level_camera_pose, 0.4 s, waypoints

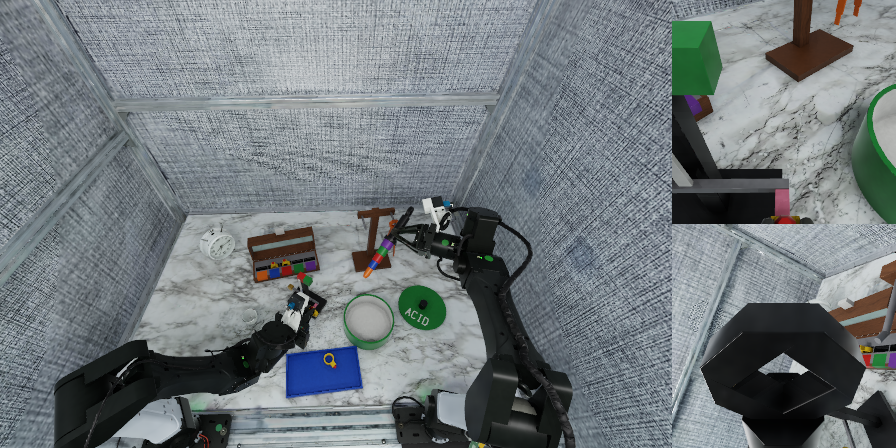R 144 527 424, -89 14 43, 31 88 36, 20. L -84 738 318, 50 35 79, 85 -1 -53, 12. Camera 846, -1 76 66, 100 1 0
R536632356411514543531588536020 L479685330550535579585499447012

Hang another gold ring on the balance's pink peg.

R536632356411514543531588536000 L479687329549537579585500447000
